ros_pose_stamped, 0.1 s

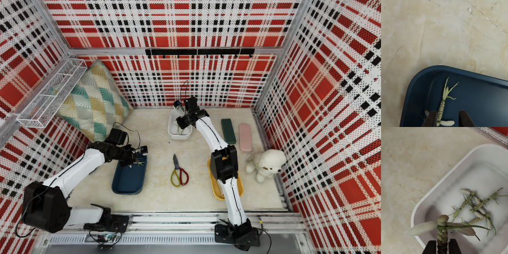R 525 13 153, 41 53 -74, 74 -67 -8, 10. L 291 218 110, 30 -29 -91, -93 -31 -20, 18. Camera -72 -103 892, 61 5 -79, 8 -100 0
right_pose: {position: {x: 0.5252, y: 0.0131, z: 0.1535}, orientation: {x: -0.859, y: -0.363, z: -0.313, w: 0.179}}
right_gripper: {position: 0.0102}
left_pose: {position: {x: 0.2907, y: 0.2179, z: 0.1101}, orientation: {x: 0.783, y: -0.585, z: 0.209, w: 0.026}}
left_gripper: {position: 0.0183}

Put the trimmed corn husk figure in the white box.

right_pose: {position: {x: 0.5824, y: 0.0327, z: 0.1037}, orientation: {x: -0.898, y: -0.128, z: -0.364, w: 0.210}}
right_gripper: {position: 0.0091}
left_pose: {position: {x: 0.2997, y: 0.2684, z: 0.0889}, orientation: {x: 0.678, y: -0.723, z: 0.134, w: -0.001}}
left_gripper: {position: 0.0182}
